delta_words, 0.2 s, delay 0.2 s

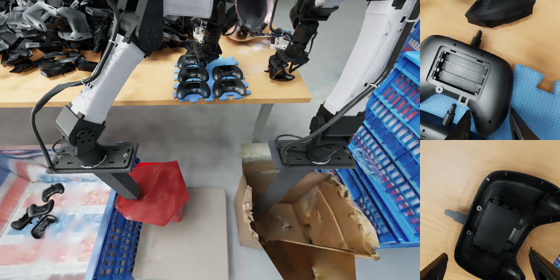R 290 391 623, -5 98 18, 91 -2 40, 91. L -27 393 703, -24 87 44, 89 2 45, 42. Camera 418, 1 81 59, 100 -1 0

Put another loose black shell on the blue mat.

R left 1 down 4 near 3 tipnear 1 open 1 L close 6
